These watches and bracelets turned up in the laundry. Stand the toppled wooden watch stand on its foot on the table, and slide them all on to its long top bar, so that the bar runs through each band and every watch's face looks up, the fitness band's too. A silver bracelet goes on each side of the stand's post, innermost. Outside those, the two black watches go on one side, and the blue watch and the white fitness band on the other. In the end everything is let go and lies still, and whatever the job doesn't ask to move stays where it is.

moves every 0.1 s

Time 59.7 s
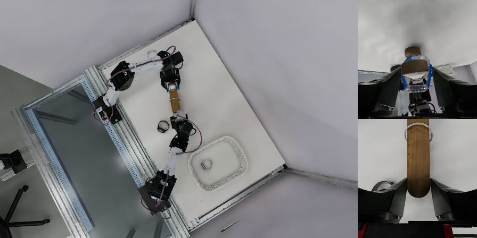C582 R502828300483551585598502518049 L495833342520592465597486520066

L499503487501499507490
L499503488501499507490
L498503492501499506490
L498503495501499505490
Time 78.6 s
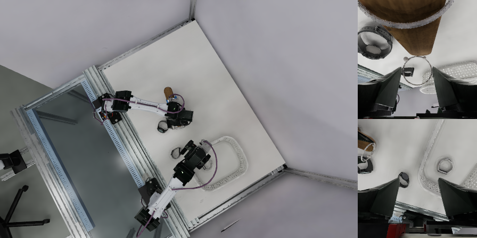C582 R526804247536582544577500436085 L504829285511599491598491519068

L502501510507500497490
L502501510507500497490
L502500511507500498490
L502499511506500498490
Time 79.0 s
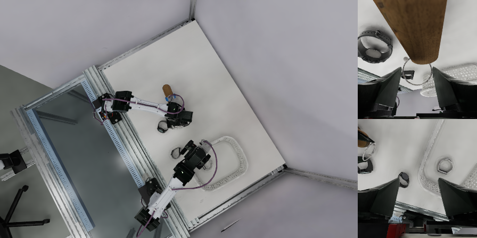C582 R526804247536582544577500436085 L503831286511599495598490519068

L505494507504500497490
L504492503502500497490
L504492501
L504492499
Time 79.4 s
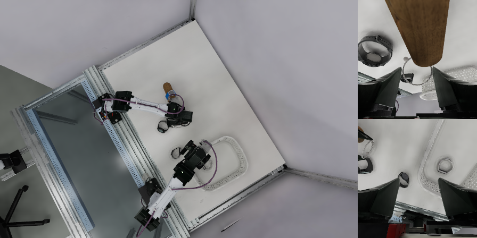C582 R526804247536582544577500436085 L503832288511599499598489519068

L503492498
L503492498498501498490
L504492500498499498490
L505493501498498498490
L507494505498496498490
L507496507498494499490
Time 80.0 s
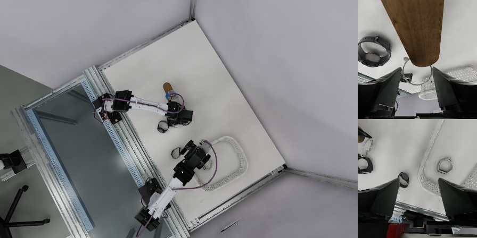C582 R526804247536582544577500436085 L504831290512599499597488520068

L507497506498494499490
L507498506498493500490
L506501505499493501490
L506502505499492501490
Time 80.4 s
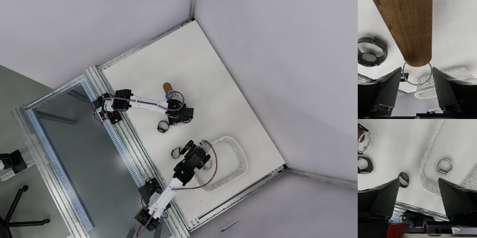C582 R526804247536582544577500436085 L507829292515599499596486524068

L504505504499493502490
L501509505499493503490
L501510505499494504490
L501510504499495504490
